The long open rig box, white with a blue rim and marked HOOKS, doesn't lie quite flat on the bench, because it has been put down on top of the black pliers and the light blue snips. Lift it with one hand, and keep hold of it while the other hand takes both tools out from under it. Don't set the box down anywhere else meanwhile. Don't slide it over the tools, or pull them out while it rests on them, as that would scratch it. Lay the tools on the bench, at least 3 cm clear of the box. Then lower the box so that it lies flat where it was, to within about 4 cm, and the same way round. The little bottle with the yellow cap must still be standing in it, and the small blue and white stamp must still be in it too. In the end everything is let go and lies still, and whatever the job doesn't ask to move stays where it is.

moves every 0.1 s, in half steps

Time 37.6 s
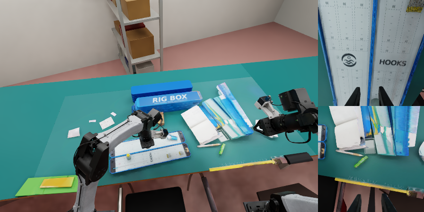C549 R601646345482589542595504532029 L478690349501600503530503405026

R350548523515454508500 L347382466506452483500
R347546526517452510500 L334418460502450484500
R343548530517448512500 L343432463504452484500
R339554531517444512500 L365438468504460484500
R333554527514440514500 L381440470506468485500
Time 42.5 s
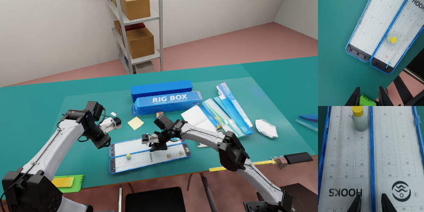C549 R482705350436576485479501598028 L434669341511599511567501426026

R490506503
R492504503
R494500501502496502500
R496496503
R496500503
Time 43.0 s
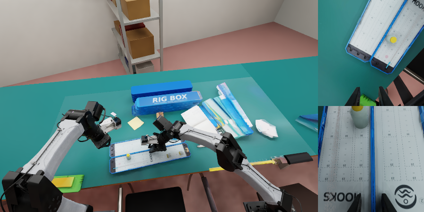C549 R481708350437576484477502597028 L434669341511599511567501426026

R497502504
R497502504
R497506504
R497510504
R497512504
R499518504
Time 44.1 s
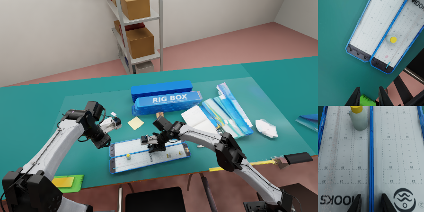C549 R480708351435574484477501597028 L434669341511599511567501426026

hold
hold
R500500500500500500472
R500500500500500500472
R500502502500500500490
R502502502500500500494
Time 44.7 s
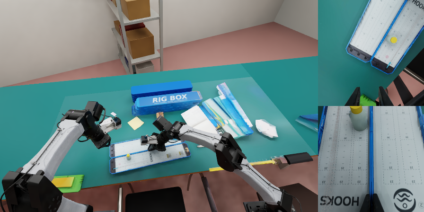C549 R480708350435574484476501597006 L434669341511599511567501426026

R502502502500500500494
R502502500500500500494
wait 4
R502486500
R500472500
R504444501500500498494
R508416501
R537400513504500497495
R563390528508500501495
R596390537508500503495
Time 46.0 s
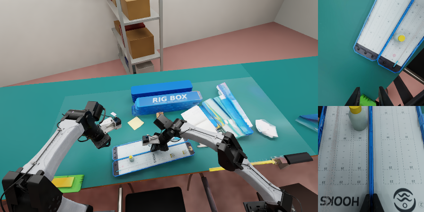C549 R487705348441578479475507597006 L434669341511599511567501426026

R615372549511502508494
R622372556513502512494
R614376553514500518494
R613394547514498518494
R626414553513500512494
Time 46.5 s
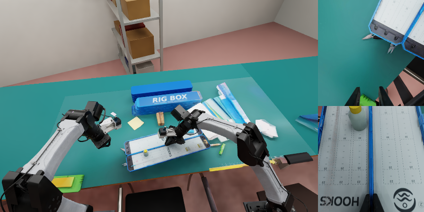C549 R505692350437574474470507595006 L434669341511599511567501426026

R651438576514508504494
R675458596515518494494
R687478611518524484494
R699496629521532475495
R697514641523540465495
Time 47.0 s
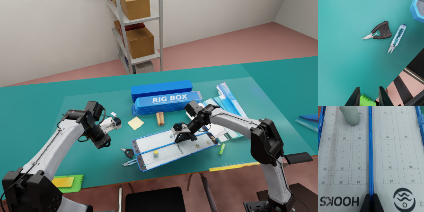C549 R523686355431567472466504594006 L434669341511599511567501426026

R676514622521536466495
R580482535512510485494
R509462481506492497495
R485450476508490503495
R492448487507494505495
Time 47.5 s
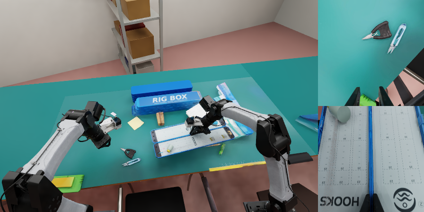C549 R540692365439577481477505597006 L434669341511599511567501426026

R500448498507498507495
R502446502507500507495
R502448502507500507495
R502448502507500507495
R502446502507500507495
R500446502507500507495
R500446502507500507495
R502446502507502507495
R502446502507502507495
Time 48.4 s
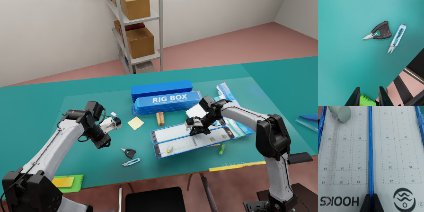C549 R540692365439577481476505597006 L434669341511599511567501426026

R502448502507502507495
R502448502507502507495
R502446502507502507495
R501446504507502507495
R499446504507502507495
R499446504507502507495
R499446504507502507495
R499446504507502507495
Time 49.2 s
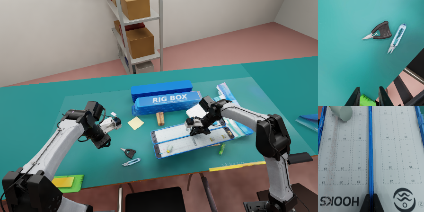C549 R540692365439577481476505597006 L434669341511599511567501426026

R501446504507502507495
R500448502507500507495
R498458502507500505495
R498470502
R499476504
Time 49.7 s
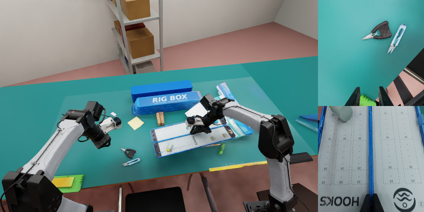C549 R540688365438577483476503597006 L434669341511599511567501426026

R499476504
R499476504 L514516502500518500540
R499476504 L526534505500534498540
R499476504 L541552507498556498523
R497476504 L552566507499572496500
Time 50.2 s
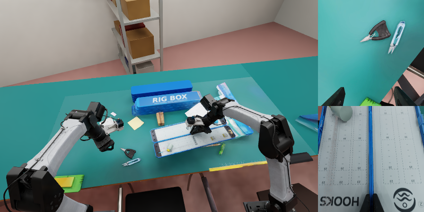C549 R540688365438577483476503597006 L436673342513599508557500417068

R497478504 L558568508501584496500
R497480504 L556566507503588494500
R497484506 L554562507503590494500
R497486504 L554562507503590492500
R497486504 L554566503501592492500
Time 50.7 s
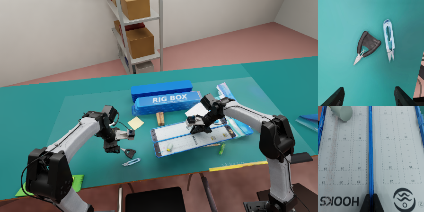C549 R540687365438577483476502597006 L444685344516599500509498400068

R497486506 L552566503501592492500
R497486506 L552572501501592492500
R497486506 L554574503503592492500
R495486505 L548572504503568492500
R495486505 L540568505505544493500
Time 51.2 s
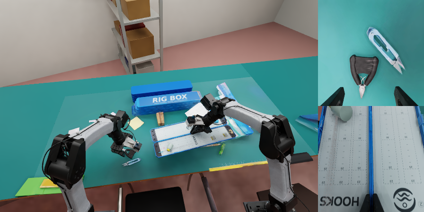C549 R540687365438577483476502597006 L451699345515598490462497408068

R495488505 L526542503505524493500
R497488504 L517524496503514494500
R497488504 L513514492499510496500
R497488504 L512512485497508496500
R497488504 L512512483494506497500
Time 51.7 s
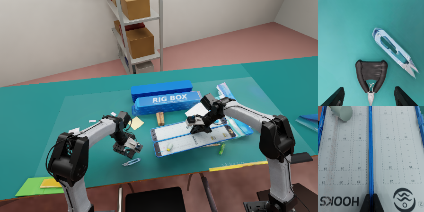C549 R540687365438577483476502597006 L453702347516598493456501410068

R497490504 L510512483494506497500
R497490504 L511510481494506497500
R497490504 L511510481494506497500
R497492504 L511510481494506497500
R496492503 L511510481494506497500
R496492503 L511510481494506497500
R497492504 L508510483494504497500
R497492504 L506508489
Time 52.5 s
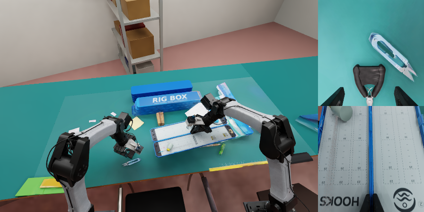C549 R540687365438577483476502597006 L454703345517598491454500411068

R497492504 L503506494
R497492504 L501504496
R497492504 L501502496
R497492504 L501502496
R496492503
R496492503
R498496502 L501502496
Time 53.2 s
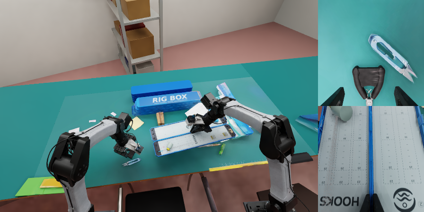C549 R540686365438576484476501597006 L454703345517598491454500411068

hold
hold
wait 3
L498506502
L496512501
L494514503
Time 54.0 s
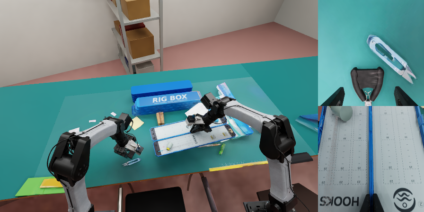C549 R540686365437576484476501597006 L454704344517598490454499411068

L494516503500498500500
L493516507
L495514507
L495516507
L497516508
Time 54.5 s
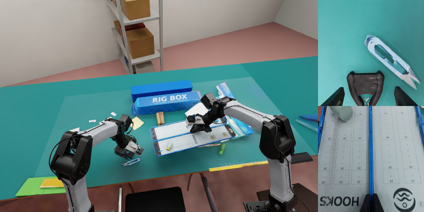C549 R540686365437576484476500597006 L454707344517598489454498411068

L497516508
L497516508
L497516506
L495514505
L495516505
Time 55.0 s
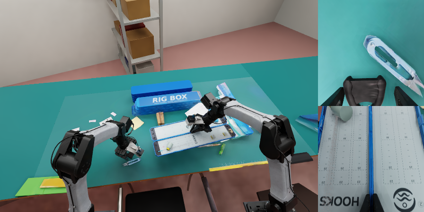C549 R540686365437576484476501597006 L454710344517598489454498411068

L497518508
L500500500500500500500
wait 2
L498500502
L496500501500498500460
L498500502500498500460
L496500499500498500460
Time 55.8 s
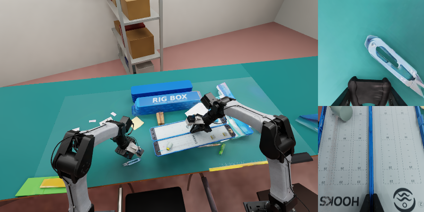C549 R540686365437576484476501597006 L454710344517598489454499411050

L496500499500500500460
L496500499500498500460
L496500499
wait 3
L498482500
L498462500
L490434515500486500490
L480408532500474500490
L467412570504452501490
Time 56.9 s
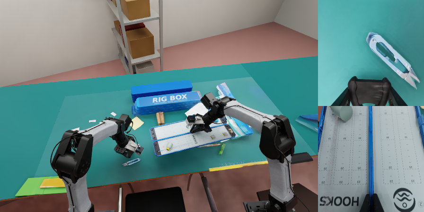C549 R540686365437576484476501597006 L453706347517598489459497409050

L454430591506436501490
L448458590502426500490
L449484584496422499490
L451498580494420501490
L455496585496420499490
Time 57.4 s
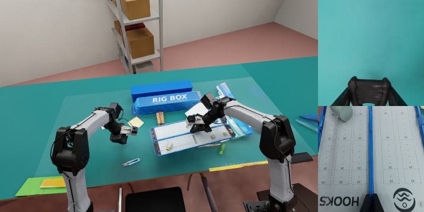C549 R540685365437576484476501597006 L444701364520598499502498400050

L452490593500418500490
L447490598502418500490
L450512590500424502490
L453532579500432502490
L467542550499454504490
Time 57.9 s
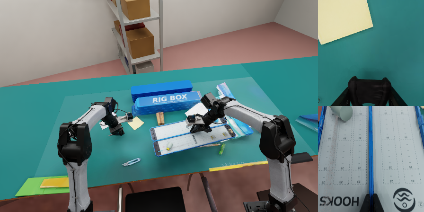C549 R540686365437576484476501597006 L437705379520598505544496410050

L477540535503472504490
L484530530507484505490
L486526528509490505490
L485520522507492505490
L486514518505492505490
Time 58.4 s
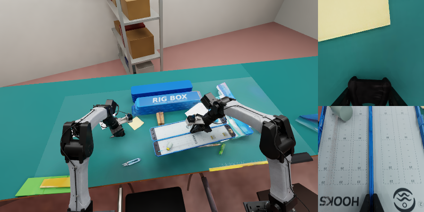C549 R540686365437576484476501597006 L436710380520598506550495414050

L486510518505494505490
L486510518505494505490
L486510518505494505490
L486510518505494505490
L486510518505494505490
L486510518505494505490
L486510518505494505517
L486510518505496505517
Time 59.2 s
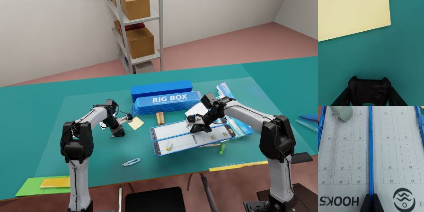C549 R540686365437576484476501597006 L436710381520598506550495414058

L486510518505496507515
L484510516505496507500
L484510514505496507500
L484510514505496507500
L484492514505496507500
L484472514505496507500
L490440501505496507476
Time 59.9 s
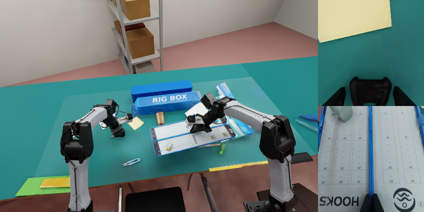C549 R540686365437576484476501597006 L436710381520598506550495414060

L498410488505498507476
L519410444507504505487
L539418404509508505492
L557440372511512506492
L568458378514514504493
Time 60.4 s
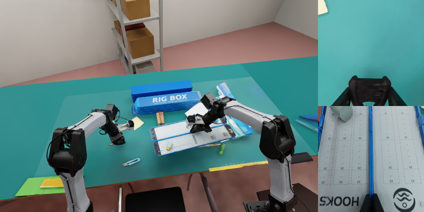C549 R540686365437576484476501597006 L442702359519598500545491411050

L565468391518512502490
L559472401520510503490
L553480416520506501490
L550488430520504501490
L535506464518498500490
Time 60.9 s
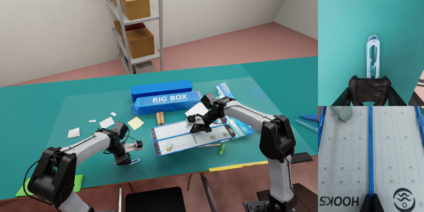C549 R540686365437576484476501597006 L454702332519598498535492407050

L522518489518494500490
L512510518518492500490
L506494531518492500490
L507482537518494498490
L506482533516496500490
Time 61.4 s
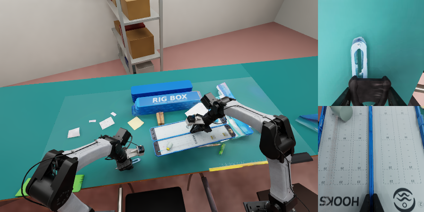C549 R540686365437576484476501597006 L456706329519598500536494407050

L504482529514498500490
L503482527514498502490
L503482525514498502490
L503482525514498502490
L503482525512498502490
L503482525512498502490
L503482525512496502490
L503482525512498502490
L503482523512498502490
L503482523512498502490
L501482524512498502490
L501482524512498502490
L501482524512498502490
L503482525512498502490
L503482525512498502490
L503482523512498500490
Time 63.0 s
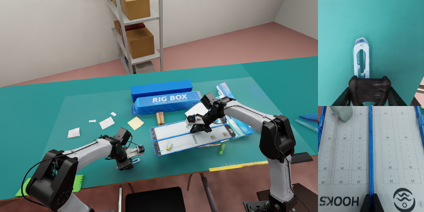C549 R540686365437576484476501597006 L456706329518598502536495407050

L503482523512498500490
L505482523512498500490
L503482521510498499490
L503482521510498499490
L503482521510498499490
L498470534510498499490
L492458547510498499490
L480448578510496499490
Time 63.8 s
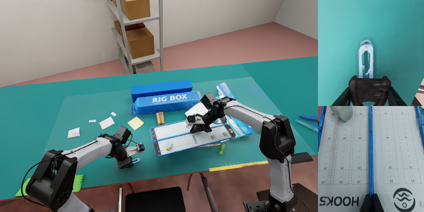C549 R540686365437576484476501597006 L456704333519598504537497407050

L465448600508494501490
L448470622504492503490
L437490629500490502490
L430500634500490502490
L430502636500490502490
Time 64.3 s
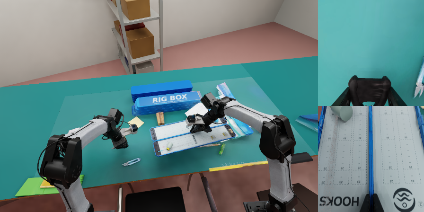C549 R540686365437576484476501597006 L445700359518598509546499411050

L436500633500492500490
L439500627500494500490
L451518594498496500490
L463536564
L481546526
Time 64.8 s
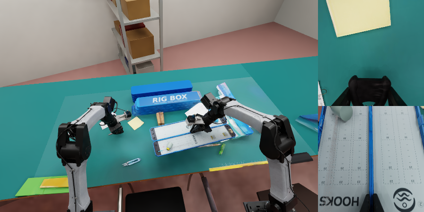C549 R540686365437576484476501597006 L434705381516598510552500414050

L492542511
L497532510
L496528512
L496524512
L497520508
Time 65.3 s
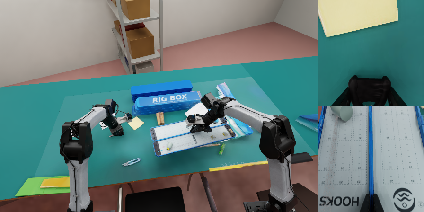C549 R540686365437576484476501597006 L434710381516598508551499414050

L495514507
L495510507
L495510507
L495512507
L495510507
L495510507
L495510507
L495512507
L497510508
L497510508
L495510507
L495510507
L495510507
L495510507
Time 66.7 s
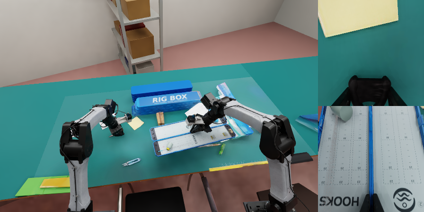C549 R540686365437576484476501597006 L434710381517598508550498414049

L495510507
L497510508
L497510508
L497510508
L497510508
L497510506
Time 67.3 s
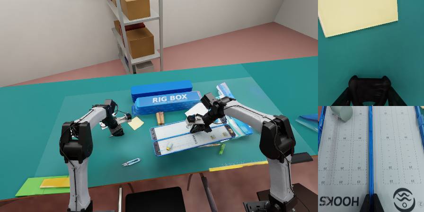C549 R540686365437576484476501597006 L434710381518598508550498414049

L497510506502498502521
L497510508502498502521
L495508505502498502514
L500500500500500500500
hold
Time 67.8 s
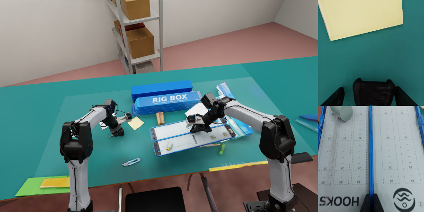C549 R540686365437576484476501597006 L434711383518598510550499414068

L501500496
L501500494
L501482494
L501464492
L507432481
L512402469498502500500
L532404424500506500500
L553404388504510501500
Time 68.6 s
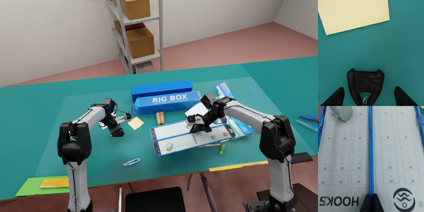C549 R540686365437576484476501597006 L435706377518598507549497413068

L570424354504514501500
L581446355506514501500
L577466361506512501473
L570472366508508501473
L560478383508504501485
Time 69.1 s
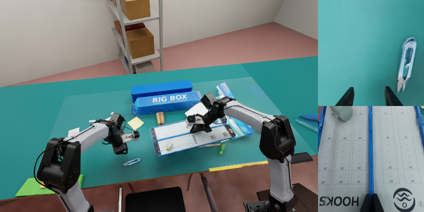C549 R540686365437576484476501597006 L450701344518598501537494407043

L554484398510502499500
L537500434510498499500
L524514457508494501500
L512506485508492501500
L506492501510492501500
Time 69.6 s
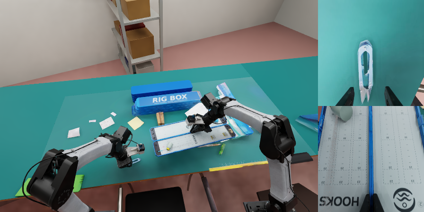C549 R540686365437576484476501597006 L456705331518598502535495407042

L503482506508494499500
L502482502506496501500
L500482498
L499482496
L499482496
L499482496
L499482496
L499482496
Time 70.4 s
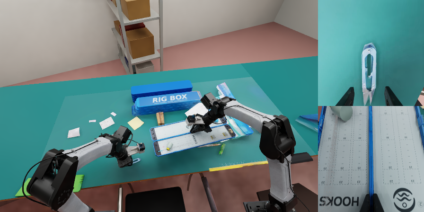C549 R540686365437576484476501597006 L456705332519598504537497407042

L499482496
L501486496
L499494494
L499500494
L499500496
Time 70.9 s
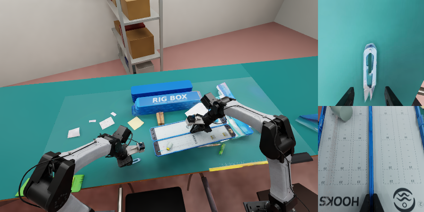C549 R540686365437576484476501597006 L457703332518598506537499407042

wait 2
L501506496
L503512496
L503516494
L503520496500502500500
L504522501
L504522503
